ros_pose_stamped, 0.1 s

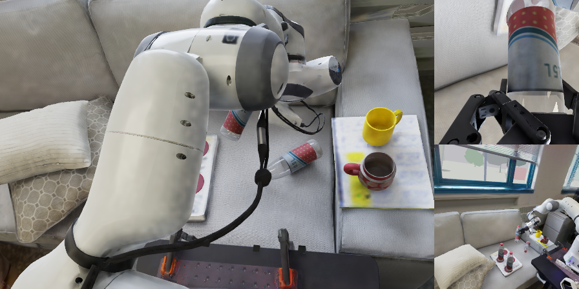R 657 37 211, 20 78 -59, -19 63 76, 66. Camera 0 -212 1069, 48 30 -82, 15 -95 -26
pose: {position: {x: 0.6568, y: 0.0375, z: 0.2108}, orientation: {x: -0.042, y: 0.892, z: 0.431, w: 0.134}}
gripper: {position: 0.0664}

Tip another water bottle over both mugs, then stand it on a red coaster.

pose: {position: {x: 0.6563, y: 0.0980, z: 0.1918}, orientation: {x: -0.232, y: 0.863, z: 0.404, w: 0.194}}
gripper: {position: 0.0265}
